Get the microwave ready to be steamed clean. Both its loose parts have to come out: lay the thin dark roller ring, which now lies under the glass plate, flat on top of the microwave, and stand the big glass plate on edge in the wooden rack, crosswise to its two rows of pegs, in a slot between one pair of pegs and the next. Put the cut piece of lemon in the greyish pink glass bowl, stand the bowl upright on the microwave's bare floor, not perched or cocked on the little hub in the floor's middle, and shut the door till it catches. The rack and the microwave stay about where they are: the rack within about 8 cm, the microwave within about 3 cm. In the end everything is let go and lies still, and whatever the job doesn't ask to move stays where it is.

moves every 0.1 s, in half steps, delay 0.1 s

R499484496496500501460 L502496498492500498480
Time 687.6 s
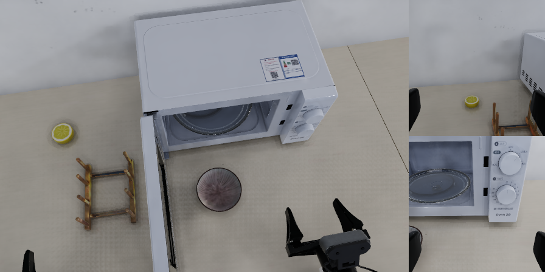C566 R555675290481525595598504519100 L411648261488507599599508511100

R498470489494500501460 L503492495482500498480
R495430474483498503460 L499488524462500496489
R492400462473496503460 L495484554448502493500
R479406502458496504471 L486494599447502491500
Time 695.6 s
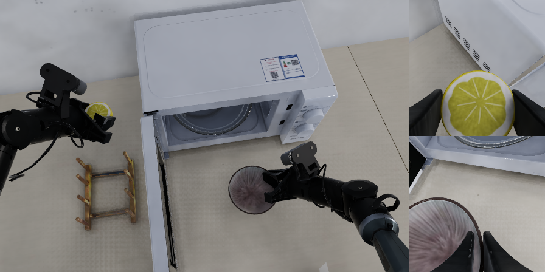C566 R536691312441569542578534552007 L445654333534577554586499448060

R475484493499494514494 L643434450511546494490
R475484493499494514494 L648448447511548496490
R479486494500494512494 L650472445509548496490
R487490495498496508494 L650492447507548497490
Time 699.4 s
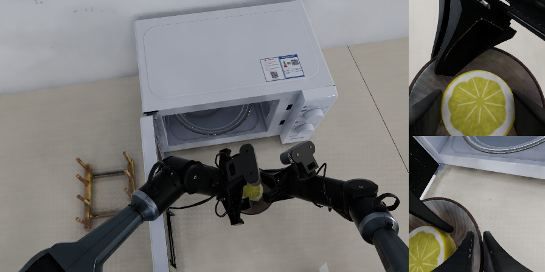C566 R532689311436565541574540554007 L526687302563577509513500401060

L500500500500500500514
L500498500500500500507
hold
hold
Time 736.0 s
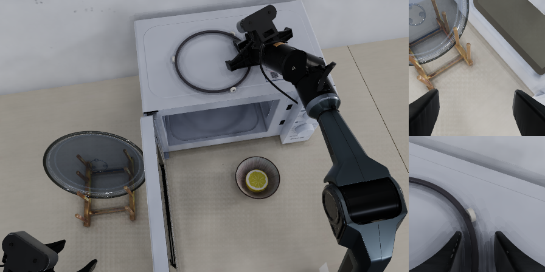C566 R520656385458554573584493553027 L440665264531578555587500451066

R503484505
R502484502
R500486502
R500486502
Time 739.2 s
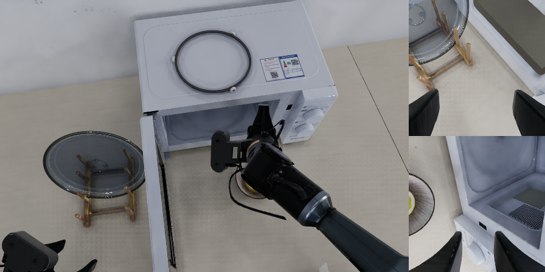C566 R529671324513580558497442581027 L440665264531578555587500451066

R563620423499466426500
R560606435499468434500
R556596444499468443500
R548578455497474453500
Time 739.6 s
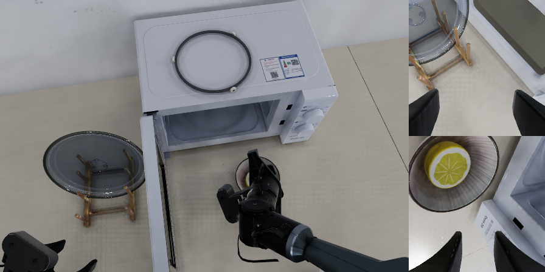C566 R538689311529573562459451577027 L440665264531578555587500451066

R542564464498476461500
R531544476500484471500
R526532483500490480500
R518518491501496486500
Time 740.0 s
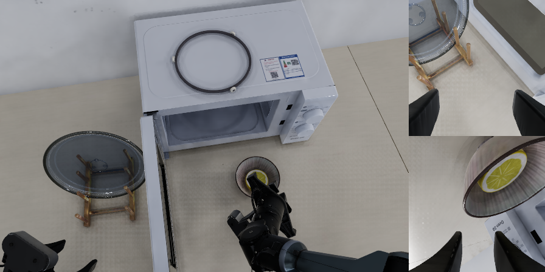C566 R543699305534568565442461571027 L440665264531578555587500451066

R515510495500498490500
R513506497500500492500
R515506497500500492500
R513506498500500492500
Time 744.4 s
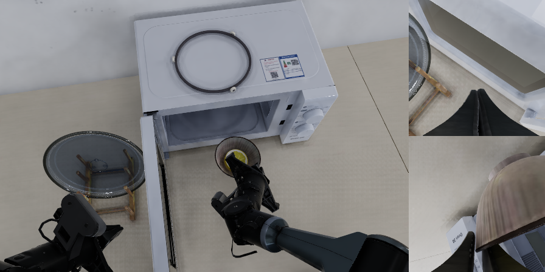C566 R529695321526567569433461563006 L458667277545579541568499427000

R450462612505500495495 L537500520504516499500
R472484605505504495495 L524498511502508498500
R485494595505506497495 L515498507
R493496586504506499495 L511496506
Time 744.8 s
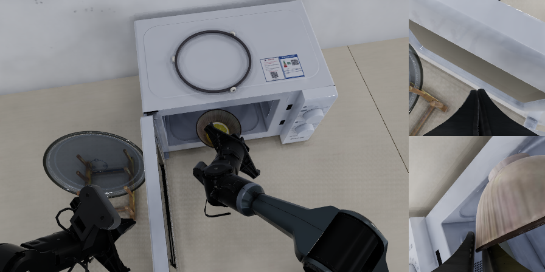C566 R519691337525566571429462560006 L462667279548578539562500422000

R495494585506506501495 L509498504
R498498569506506501495 L507496504
R501502553506508501495 L507498504
R504502531506508501495 L507498504
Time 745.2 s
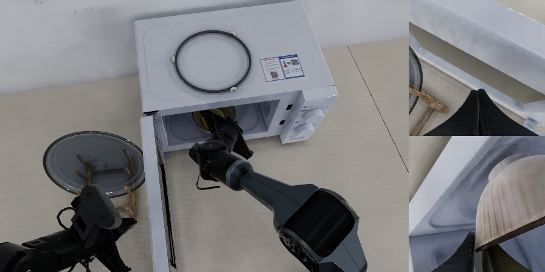C566 R516696351525566570429463560006 L463667279549578539562500421000

R506498520506506501495 L505498503
R508494512506506501495
R508498510506506501495
R509500506504506501495
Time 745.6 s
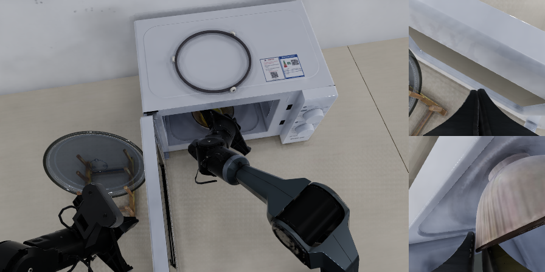C566 R516698354525566571429462560006 L464667280549578539562500421000

R511500504504506501495
R512498500502506500495
R514498501502508500495
R515498499500508498521
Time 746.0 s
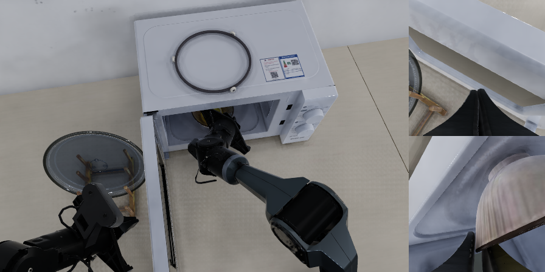C566 R516698355525565572429461559006 L464667280549578539562500421000

R515498499500508498521
R511498498500506498515
R508492500
R508490500
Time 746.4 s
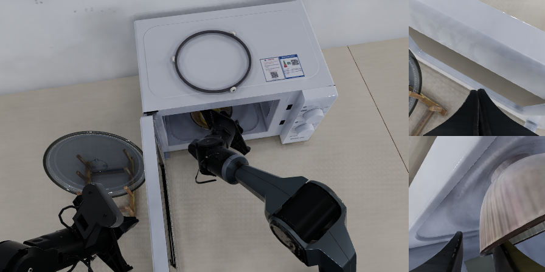C566 R516699355525565572430462560026 L464667280549578539562500421000

R506490499
R504492499
R502494500
R500494500
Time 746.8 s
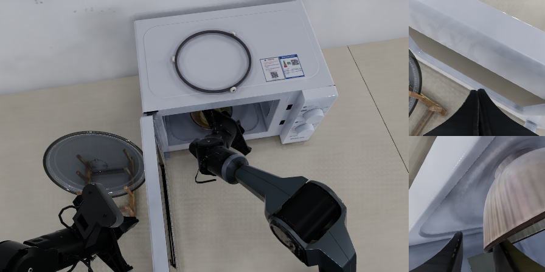C566 R517699355527565571431462561026 L464667280549578539562500421000

R498496500
R498496500
hold
hold
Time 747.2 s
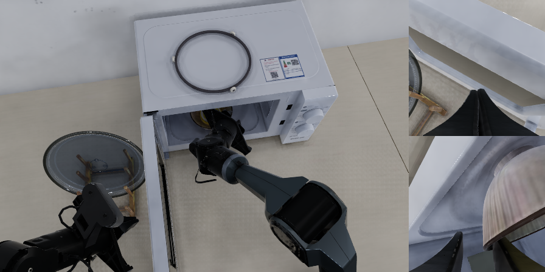C566 R517698355527565571431462561026 L464667280549578539562500421000

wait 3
R499494496
R500490492499500496500
R494476478
R488466467495498495500
R491460433495498495500
R501462404497498495500
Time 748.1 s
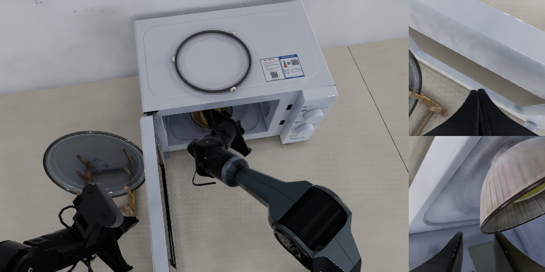C566 R517695352528565571431462562026 L464667280549578539562500421000

R520470382
R534480372496502497500
R577488403496506499500
R613494437494510499500
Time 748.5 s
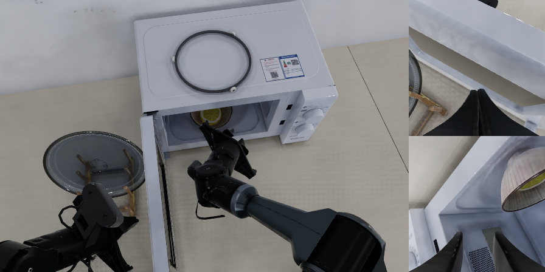C566 R518687333528565571430463561026 L464667280549578539562500421000

R641500468496514499500
R647504481496514501500
R642508486498512502500 L508500502
R639506490498508500500 L516500503
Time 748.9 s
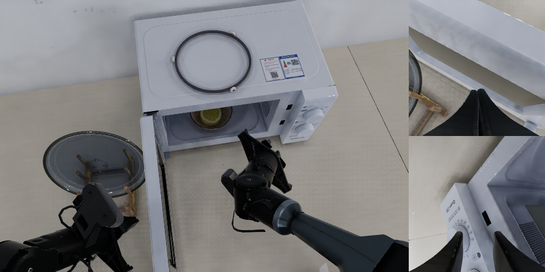C566 R541685327535566567438463569026 L464667280549578539561500421000

R637506489498508498500 L528500504
R637504489498510498500 L535498507500496498500
R637504487498510498500 L555498511503492496500
R638502485499512496500 L571498514505488495500
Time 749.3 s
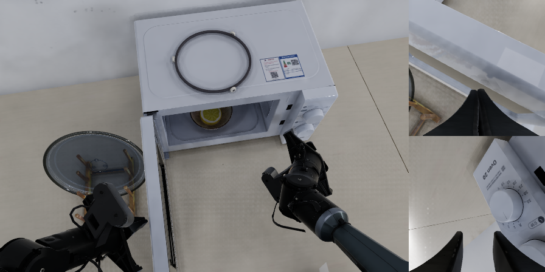C566 R566684325541566563446462575026 L469667280550578538561499421000

R632502482499512496500 L599496526507480493500
R628500481499512496500 L621494537510474490500
R610500482499508496500 L630490553513472488500
R593502482498506498500 L629488567513470486500
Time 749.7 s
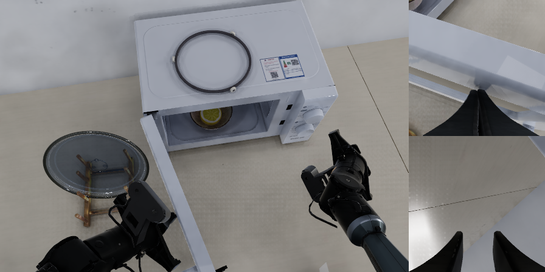C566 R589682322549564559455461580026 L485668284547576544568500427000

R562504488 L620486582513470484500
R538508492498498500500 L612484592515470485500
R515508497 L599482606515472487500
R502508500 L589482614515472487500
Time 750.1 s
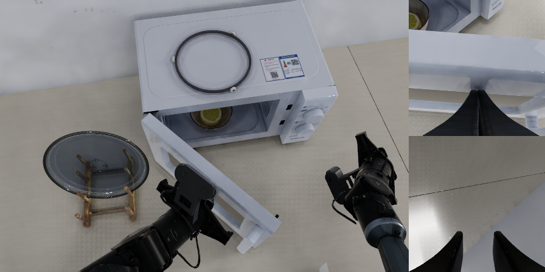C566 R601681320553563557458462582026 L505668297543570557580500440000

R496510499498494500500 L570482616515472489500
R494510499496494499500 L554484617514472491500
R494512499 L532488604513476495500
R494512499 L516490593511480498500
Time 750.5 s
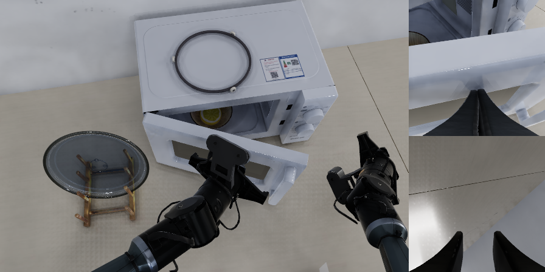C566 R601681320553563557457462582026 L519667315539563567587499451000

R494510499 L502490578508482500500
R496508499 L494490568506484499500
R498506500 L490490557506486499500
L488492549506488501500
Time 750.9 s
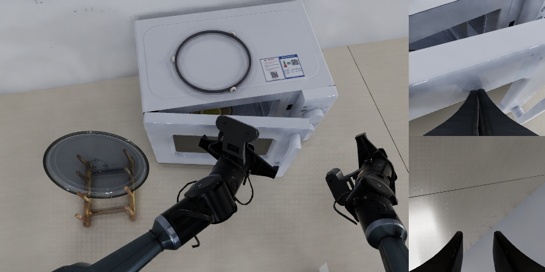C566 R601682320552564557456462582026 L522667327534560572591499458000

L484492546506490501500
L480492547506490501500
L474490548504492501500
L467490552504492503500
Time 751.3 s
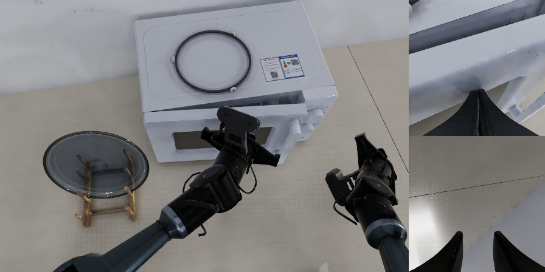C566 R601682320552564557456462582026 L523667332532559574592498461000

L461490559505492503500
L455488570508492502500
L451488572508492502500
L446488573510490502500
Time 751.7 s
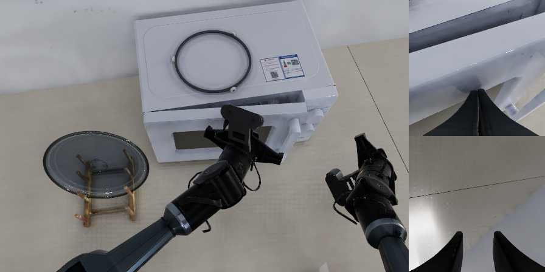C566 R601682320552564557456463582026 L525668332533561573592497461000

L443488570510490502500
L441488568512490502500
L442488564510490502500
L442488562510488502500
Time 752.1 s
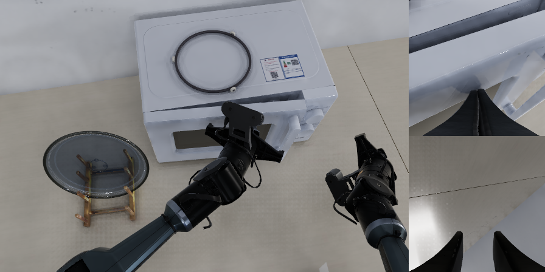C566 R601682320552564557456463582026 L525668334534560572592497460000

L443488558509488504500
L444488552507488506500
L460488537505492503500
L460488535505492503500
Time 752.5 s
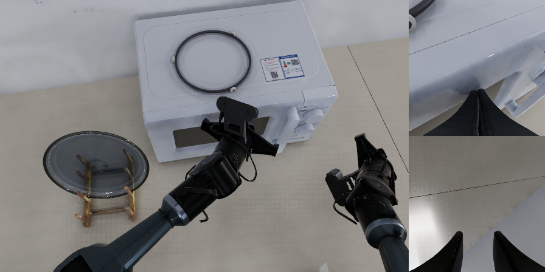C566 R601682320552564557456463582026 L523668337532559574592497462000

L460488535505492503500
L460488535505492503500
L477488501504494503500
L494486470502496500500
L485474444504494503540
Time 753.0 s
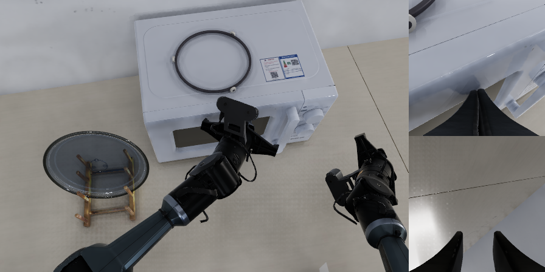C566 R601682320552564557456463582026 L522668337531559574593499462000

L486460418504494501540
L495450407504498499529
L498450408505500497509
L496464430
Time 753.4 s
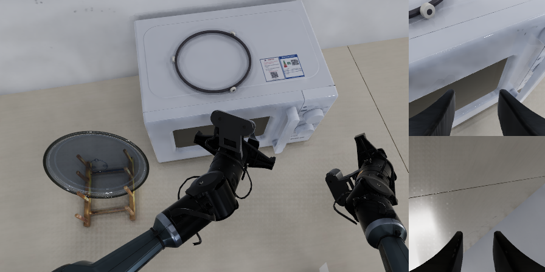C566 R601682320552564557456463582026 L519664327528558576594500465039

L494476448
L496484469
L498490479
L499492484
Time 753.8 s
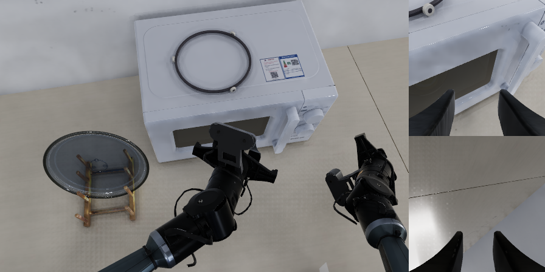C566 R601682320552564557456463582026 L518660321529557577594500465039

L499492485
L499492485
L499490485
L500492488
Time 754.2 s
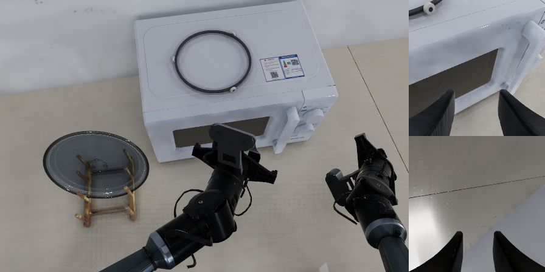C566 R601682320552564557456463582026 L518660321529557577594500465039

L500494492
hold
hold
hold
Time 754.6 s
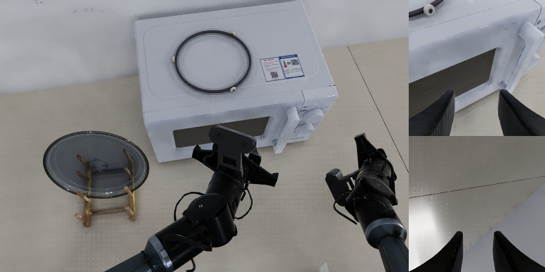C566 R601682320552564557456463582026 L518659319529557577594500465039

hold
hold
hold
hold
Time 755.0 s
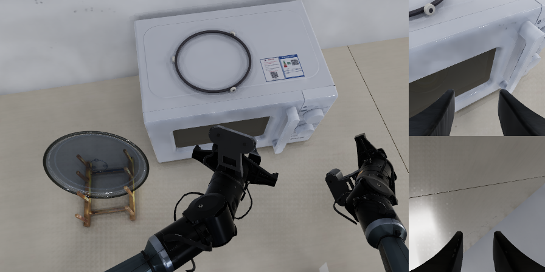C566 R601682320552564557456463582026 L518659319528557577594500465039

hold
hold
hold
hold
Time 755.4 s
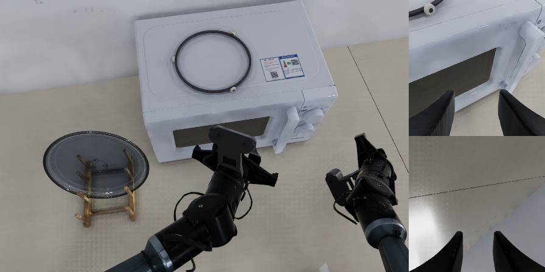C566 R601682320552564557456463582026 L518659319528557577594500465039

hold
hold
hold
hold
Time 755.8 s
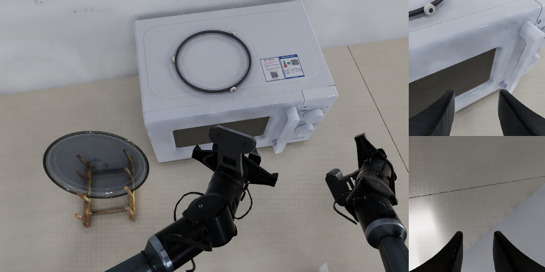C566 R601682320552564557456463582026 L518659319528557577594500465039

done
